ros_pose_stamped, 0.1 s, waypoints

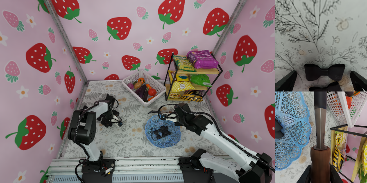R 263 -196 170, 67 5 -74, 74 -8 66, 30. L 292 255 17, 1 -1 -100, -82 57 -1, 91. Camera -123 58 885, 63 -1 -77, -2 -100 0
right_pose: {position: {x: 0.2628, y: -0.1957, z: 0.1700}, orientation: {x: 0.680, y: 0.639, z: 0.279, w: 0.226}}
right_gripper: {position: 0.0296}
left_pose: {position: {x: 0.2921, y: 0.2548, z: 0.0170}, orientation: {x: -0.464, y: 0.886, z: -0.006, w: 0.005}}
left_gripper: {position: 0.0907}

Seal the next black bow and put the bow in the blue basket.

right_pose: {position: {x: 0.2715, y: -0.1924, z: 0.1768}, orientation: {x: 0.670, y: 0.630, z: 0.302, w: 0.250}}
right_gripper: {position: 0.0122}
left_pose: {position: {x: 0.2927, y: 0.2548, z: 0.0109}, orientation: {x: -0.465, y: 0.885, z: -0.002, w: 0.003}}
left_gripper: {position: 0.0910}
